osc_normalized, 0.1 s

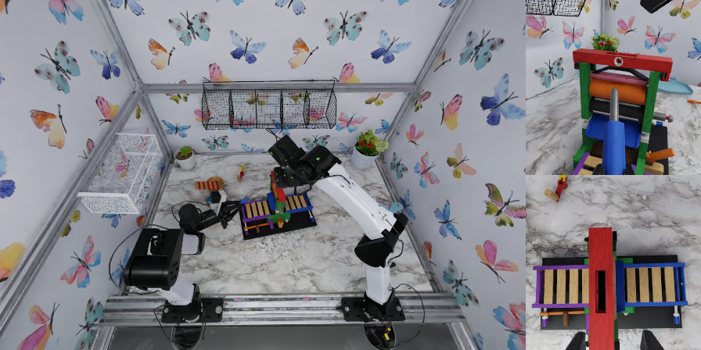R 348 -11 286, 53 12 -84, 18 -98 -3, 36. L 311 150 181, 45 -89 2, -89 -45 6, 12. Camera -117 68 881, 63 0 -78, -1 -100 0

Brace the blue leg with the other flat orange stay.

[0.044, -0.087, -0.026, -0.001, 0.032, -0.053, 0.23, 0.000, 0.000, 0.000, 0.000, 0.000, 0.000, 1.00]
